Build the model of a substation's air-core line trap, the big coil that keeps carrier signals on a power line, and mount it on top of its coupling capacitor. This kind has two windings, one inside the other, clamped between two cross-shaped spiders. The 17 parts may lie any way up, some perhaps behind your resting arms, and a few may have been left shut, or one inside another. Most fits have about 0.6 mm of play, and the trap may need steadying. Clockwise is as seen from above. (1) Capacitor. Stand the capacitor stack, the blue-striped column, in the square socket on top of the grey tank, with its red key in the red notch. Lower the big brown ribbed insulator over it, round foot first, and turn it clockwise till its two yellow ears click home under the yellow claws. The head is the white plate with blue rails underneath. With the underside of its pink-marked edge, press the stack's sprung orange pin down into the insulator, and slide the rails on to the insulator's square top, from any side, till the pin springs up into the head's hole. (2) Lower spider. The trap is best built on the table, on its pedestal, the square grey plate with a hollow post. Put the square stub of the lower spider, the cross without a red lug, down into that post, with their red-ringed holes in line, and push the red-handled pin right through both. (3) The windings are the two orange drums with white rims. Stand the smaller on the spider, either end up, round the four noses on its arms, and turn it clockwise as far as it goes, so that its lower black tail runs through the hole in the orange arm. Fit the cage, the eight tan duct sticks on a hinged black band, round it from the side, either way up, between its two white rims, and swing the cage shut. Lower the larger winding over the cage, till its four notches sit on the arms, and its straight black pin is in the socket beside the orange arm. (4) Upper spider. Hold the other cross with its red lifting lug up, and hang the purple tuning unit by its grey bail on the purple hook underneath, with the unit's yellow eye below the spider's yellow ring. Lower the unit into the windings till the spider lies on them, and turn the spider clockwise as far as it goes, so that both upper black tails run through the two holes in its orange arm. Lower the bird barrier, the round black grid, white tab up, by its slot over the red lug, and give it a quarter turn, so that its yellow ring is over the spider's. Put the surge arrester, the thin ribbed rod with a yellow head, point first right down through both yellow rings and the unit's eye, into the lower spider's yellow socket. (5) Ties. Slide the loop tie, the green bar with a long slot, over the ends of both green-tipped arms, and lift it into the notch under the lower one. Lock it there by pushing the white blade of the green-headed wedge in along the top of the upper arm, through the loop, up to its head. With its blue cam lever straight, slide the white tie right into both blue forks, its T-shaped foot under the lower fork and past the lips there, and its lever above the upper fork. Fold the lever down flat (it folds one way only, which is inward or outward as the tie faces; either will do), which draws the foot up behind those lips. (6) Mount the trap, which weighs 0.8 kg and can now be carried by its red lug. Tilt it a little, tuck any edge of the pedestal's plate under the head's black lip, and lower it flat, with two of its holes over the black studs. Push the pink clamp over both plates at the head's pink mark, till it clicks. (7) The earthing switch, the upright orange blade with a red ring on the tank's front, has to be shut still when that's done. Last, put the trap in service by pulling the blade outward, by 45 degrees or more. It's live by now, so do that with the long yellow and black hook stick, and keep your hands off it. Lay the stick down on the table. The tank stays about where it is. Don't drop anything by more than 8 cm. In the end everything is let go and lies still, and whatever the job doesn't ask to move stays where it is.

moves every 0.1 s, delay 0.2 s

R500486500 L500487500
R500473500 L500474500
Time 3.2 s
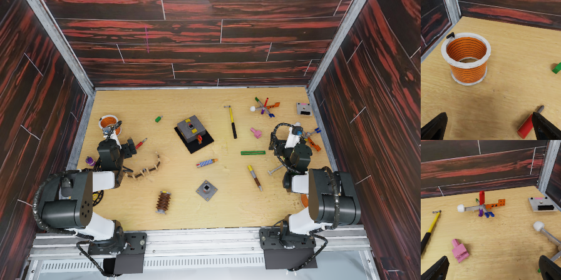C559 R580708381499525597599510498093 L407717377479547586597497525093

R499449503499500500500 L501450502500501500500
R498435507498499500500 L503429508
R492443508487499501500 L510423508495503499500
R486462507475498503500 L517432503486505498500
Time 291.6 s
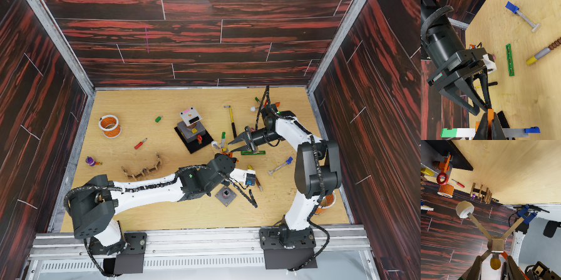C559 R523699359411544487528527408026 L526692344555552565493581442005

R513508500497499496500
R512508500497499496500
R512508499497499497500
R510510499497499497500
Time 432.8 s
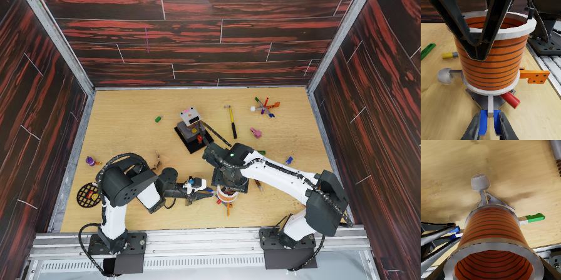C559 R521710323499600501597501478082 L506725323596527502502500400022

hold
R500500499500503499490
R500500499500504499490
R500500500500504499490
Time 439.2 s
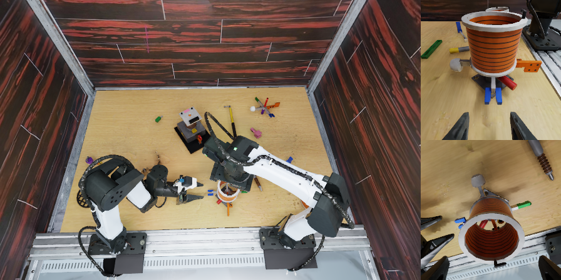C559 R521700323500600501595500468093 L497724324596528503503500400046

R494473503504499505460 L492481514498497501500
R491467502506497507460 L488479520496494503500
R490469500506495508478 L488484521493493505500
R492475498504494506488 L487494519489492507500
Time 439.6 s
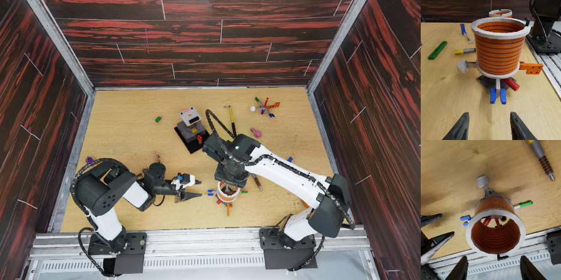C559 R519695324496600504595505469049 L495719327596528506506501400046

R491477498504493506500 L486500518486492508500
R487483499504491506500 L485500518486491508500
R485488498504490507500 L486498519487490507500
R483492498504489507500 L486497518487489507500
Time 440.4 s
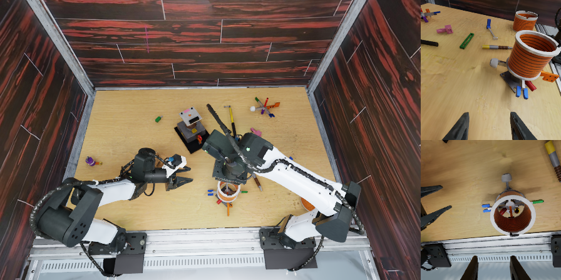C559 R514683322484598512597518483033 L485712338591538517524487404046

R466505500505482512500 L475496521487483509500
R463509500505480512500 L471498521486481510500
R468508499504483511500 L476497519489484508500
R464508500505481512500 L472492520491482509500
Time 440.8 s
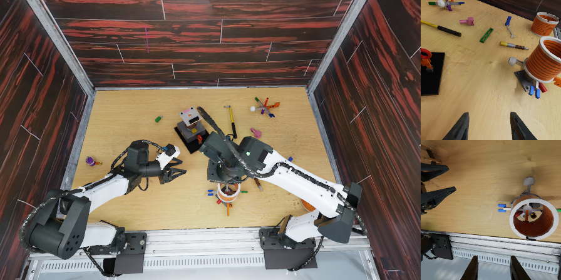C559 R507682322473595514596527499033 L477709344585546527540479411046

R461510501507479513500 L468493518489481510500
R466509501505482512500 L473494516491484508500
R464510501506481512500 L470491516492483509500
R461510503507479514500 L466492514491481510500
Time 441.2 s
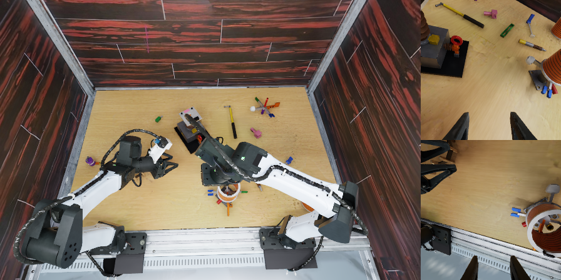C559 R501686321465593513593533516033 L468706349576554536555476420046

R466511503506482511500 L470492513493483509500
R465512505506481512500 L467488513494482510500
R463513507507480513500 L463489510493481511500
R468513506506482511500 L467491509494483510500
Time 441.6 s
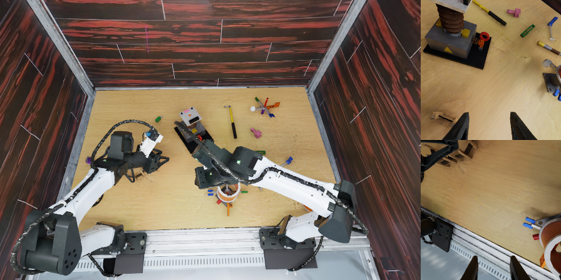C559 R494689321456589512587538531033 L460703353566562543568476431046

R468513508507481511500 L463488508494483511500
R466511510509480513500 L460488505494482512500
R470510509508482512500 L464489505495483510500
R471512513509481512500 L462487499493482510500
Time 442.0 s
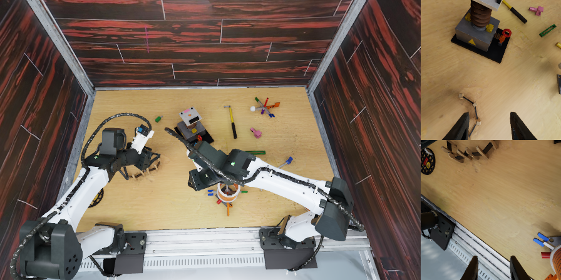C559 R488692322449586509578542547033 L450700354553569549579480443046

R469511516511479514500 L459488494490480510500
R474509514509483512500 L466490496491483508500
R474510515510481513500 L465489492491482508500
R474508517512480514500 L462490487489480509500
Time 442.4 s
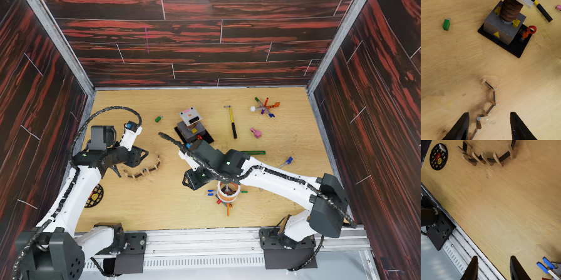C559 R483696325442581507567543561033 L439696354539576552589484457046

R477507516510483513500 L467490489491482508500
R478508518511482513500 L465487486491482508500
R477507519513480514500 L463487481489481509500
R480505517512483513500 L467488484490482508500
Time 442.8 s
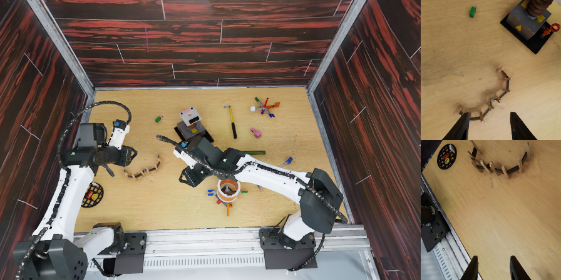C559 R479700329436577505555541572033 L430693351526582551595487472046

R482508520513482513500 L467485480490482508500
R482507522515481514500 L466485476489481509500
R483506519513483513500 L470487479490483508500
R485508522515483514500 L473485478491484508500
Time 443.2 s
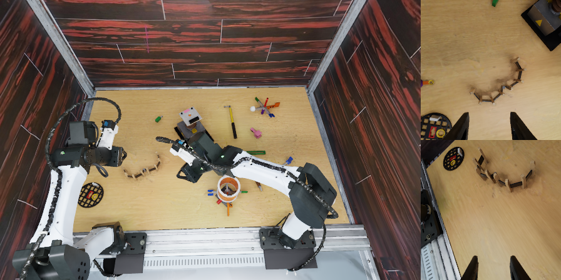C559 R476702335430572504542537583033 L421689346514587547599491488046

R485508524517481515500 L473486477490484507500
R486510531520480516500 L475484479491485507500
R486512535522479516500 L480483482493488506500
R485511534524480516500 L487489487494492505500
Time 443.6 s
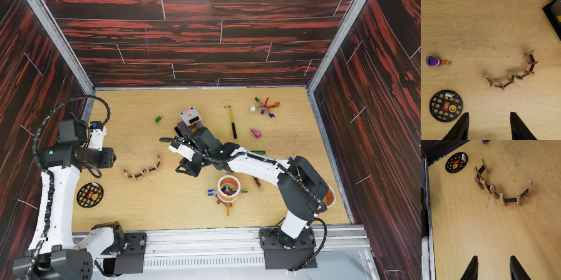C559 R473706343425566503529529591033 L414685340504591542600495501046

R482507531524481516500 L490495491495494503500
R482499524521484515500 L492498494496495503500
R478495518517486514500 L493498497497495503500
R477495513513489513500 L494497499498496503500
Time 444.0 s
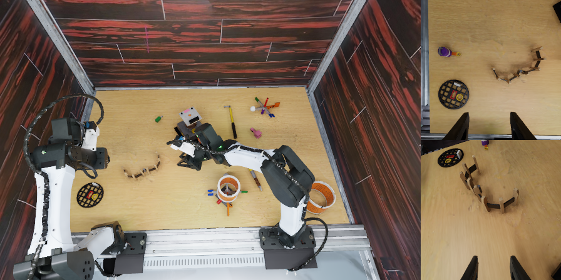C559 R472714352420560502515516598033 L412682337500592539600498506046

R477498510511491511500 L494497499498496503500
R481501507508492509500 L494497500499496503500
R483501505507493508500 L494497500499496503500
R486497504506494508500 L494497500499496503500
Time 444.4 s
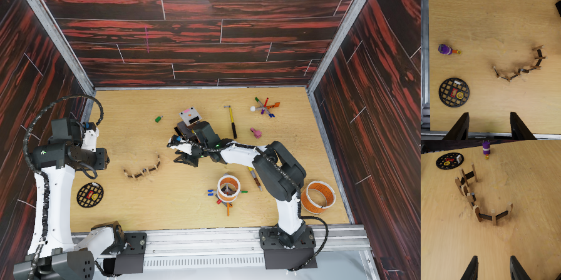C559 R468716357417555503508506600033 L412682337499592538600498507046

R486497502505494508500 L495497500499497503500
R485497500504494507500 L495497500499497502500
R483499500503494507500 L495497500499497502500
R483500499503495506500 L496497500499497502500
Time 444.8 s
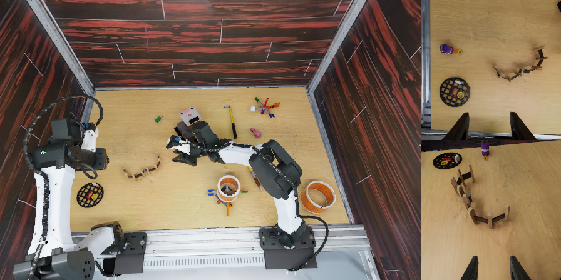C559 R466717358416554504507503600033 L411682336498593538600499508046

R486499499503495506500 L496497501499498502500
R489499499502496506500 L497497501
R491497501502496506500 L497497501
R492497502502496506500 L497497501
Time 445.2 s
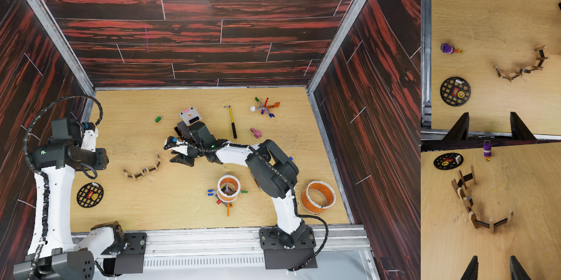C559 R464718358415553503505503600033 L411682336498593538600499509046

R492497501502496506500 L496498500
R493498501502496506500 L496498500
R493498500502496506500 L497498500
R493499500502497506500 L497498500
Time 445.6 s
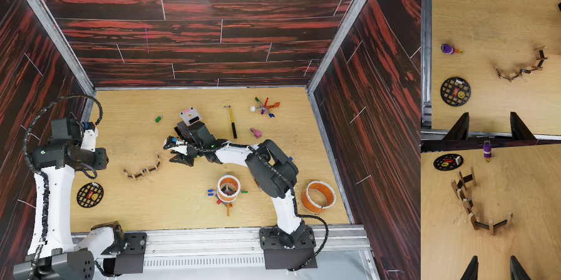C559 R463717358415553503505503600033 L411682336498592538600499509046

R493499500502496505500 L497498501
R494499500501496505500 L497498501
R494500499501496505500 L497498501
R494500499501496505500 L497498501
R494500499501496505500 L497498501
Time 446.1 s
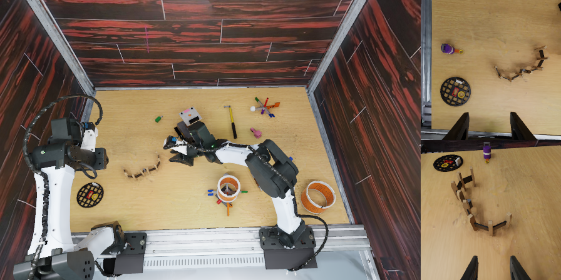C559 R463717358415552503505502600033 L411682336498592538600499509046

R494500499501496505500 L497499500
R494500500501497505500 L498500500
R494499500501497505500
R496497500501498504500
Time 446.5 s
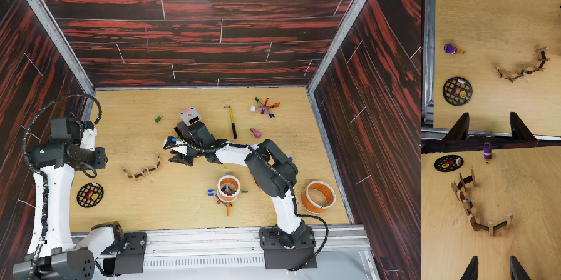C559 R463717358415552502504502600033 L410681337496593538599500510046

R497495500501498503500
R497496500501498503500
R497496500501498503500
R497496500501498503500
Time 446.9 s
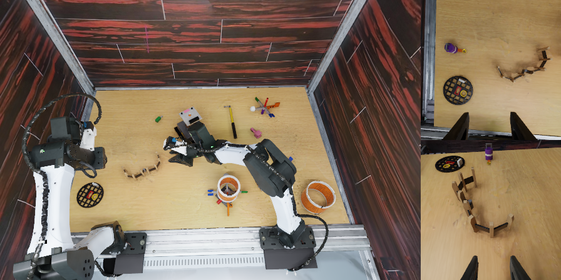C559 R462718358414551501503502600033 L410681336496593537599501511046

R497496500501499503500
R498496501501499503500
R498497501
hold
hold
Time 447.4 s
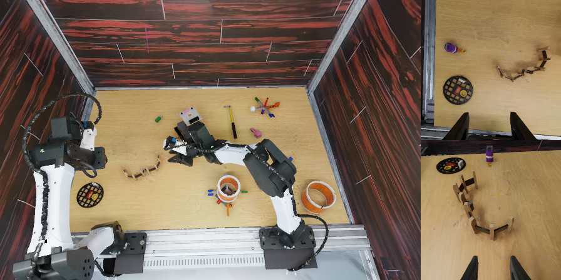C559 R462717358413550501502502600033 L410681336496593537599501511046

hold
R491504501
R484509501501498501500
R484509501
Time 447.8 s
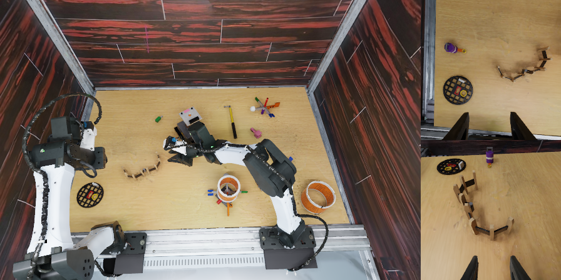C559 R461717358413549501502501600033 L410681336496593537599501511046

R484508499
R486504500
R486502502
R490502503
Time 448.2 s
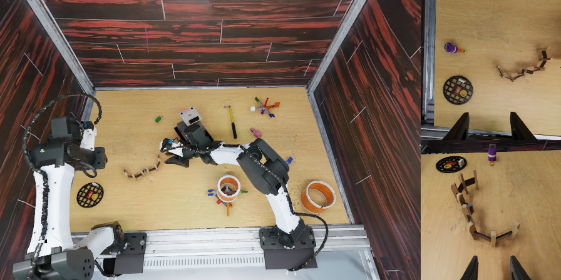C559 R457721358413549499500501600033 L410681336496593537599501511046

R492503503
R493503504
R491503504
R492503503
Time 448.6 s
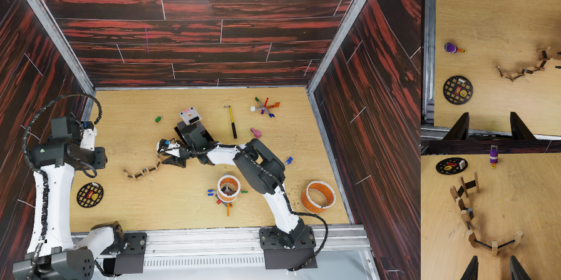C559 R454722358412548498498501600033 L410681336496593537599501511046

R493503503
R493503503500503500500
R495502504500503500500
R496502504501503500500
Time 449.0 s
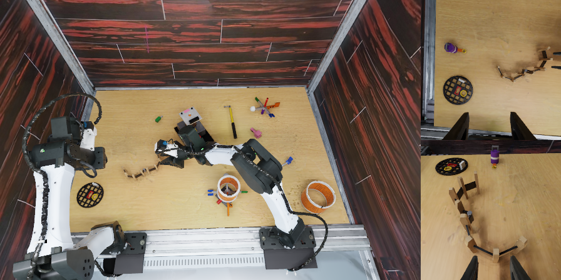C559 R452722357412548497498501600033 L410681336496593537599501511046

R498501504501503500500
R498500505501503500500
R499500504501503499500
R499501504500503499500
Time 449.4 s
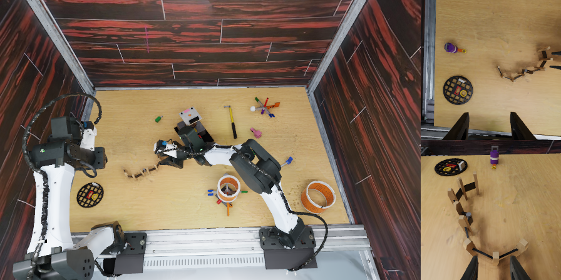C559 R451723357412547498498501600033 L410681336496593537599501511046

R499501504500503499500
R499501503500503499500
R499501503500503499500
R499501503501503499500
R499501503
R499501503
R499501503
R499501503
R500501503
R500501502
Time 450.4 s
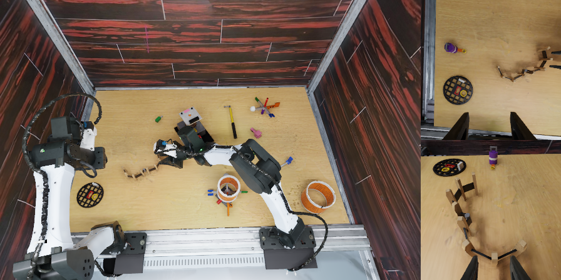C559 R451723358412548499499501600033 L410681336496593537599501511046

R500500501500501500468
R500500501499500500468
R500501500499500500487
R500500500
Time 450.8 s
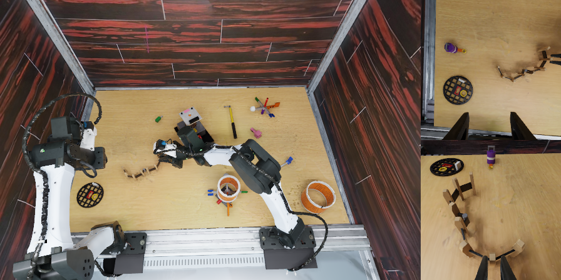C559 R451723358412548500500500600009 L410681336496593537599501511046

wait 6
R500496500
R500492501500500500496
R500483500
R501475500
R500461499
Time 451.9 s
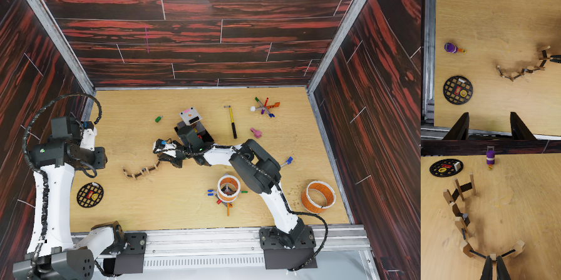C559 R451723359412548500501501600005 L410681336496593537599501511046

R499446498500501501496
R496430486498504498496
R494419474495507495496
R496426459491511491496
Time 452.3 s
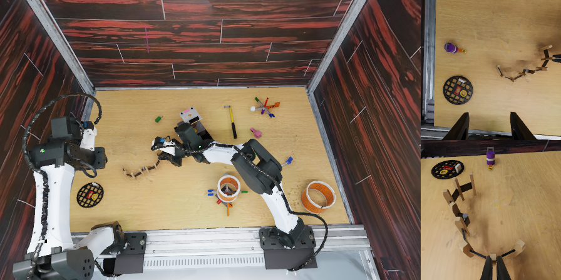C559 R450718359414550500502504600005 L410681336496593537599501511046

R502439450487514487496
R513462451486517484496
R520477457486518483496
R522485467488517485496
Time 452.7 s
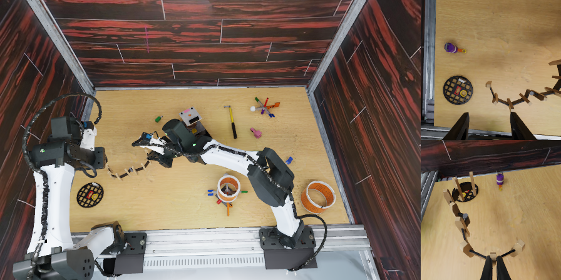C559 R446696345417555501508510599005 L410681336496593537599501511046

R525485470491518486496
R526481468493518487496
R525477470495516489496
R528477468496516490496
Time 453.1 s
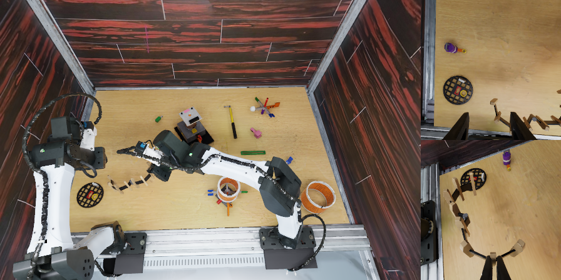C559 R450695332428569504524519595005 L410681336496593537599501511046

R531479470497518490496
R532483472497518490496
R536486471498518489496
R540490472499519489496
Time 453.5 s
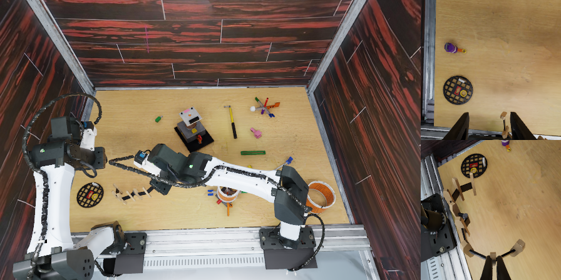C559 R455691320437577509538521590005 L410681336496593537599501511046

R541493476500519489496
R545495477502519489496
R548499478503520489496
R549501480504520489496
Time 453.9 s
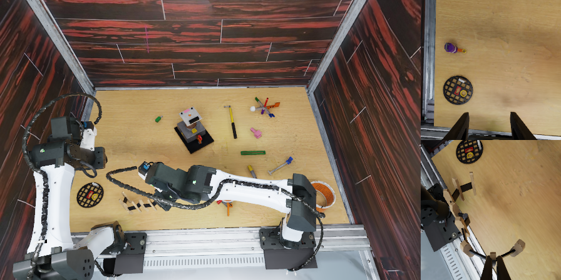C559 R462689309447583515552519583005 L410681336496593537599501511046

R551503482506520489496
R552503486508521490496
R551504489510520491496
R553506492512521492496
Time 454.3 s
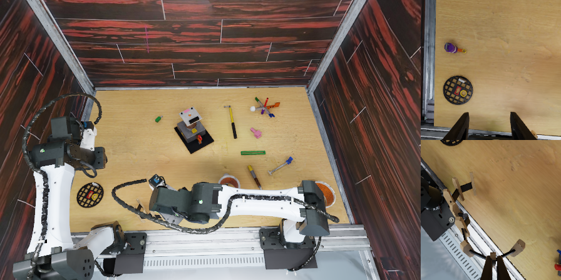C559 R472690299458588523565512575005 L410681336496593537599501511046

R554507494514521493496
R552506498515520495496
R552507500517519497496
R553508503520519499496
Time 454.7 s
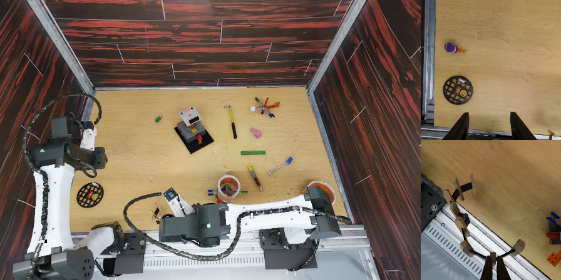C559 R484694292469589534576502564005 L410681336496593537599501511046

R548506506519517500496
R548506510522516503496
R548506513524515506496
R543503515522512506496
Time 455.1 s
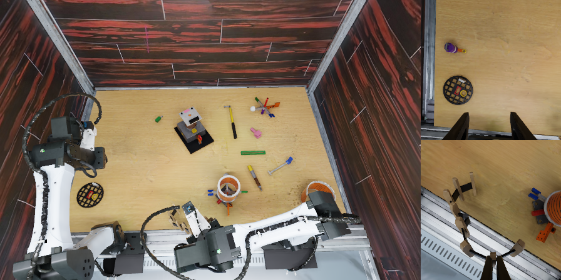C559 R496700287476584548584494553005 L410681336496593537599501511046

R541503518523510509496
R541503521525509513496
R534500521523506511496
R530499522521503512496
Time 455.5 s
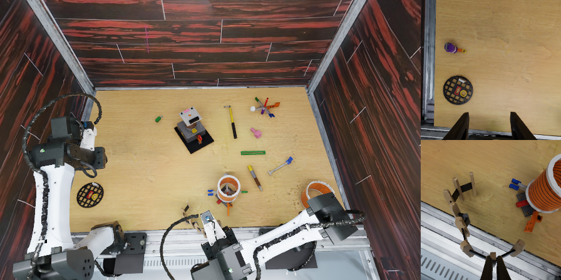C559 R507706286477575562590492544005 L410681336496593537599501511046

R525496526520502514496
R526497526519501512496
R520493525517500510496
R513490525515500508496
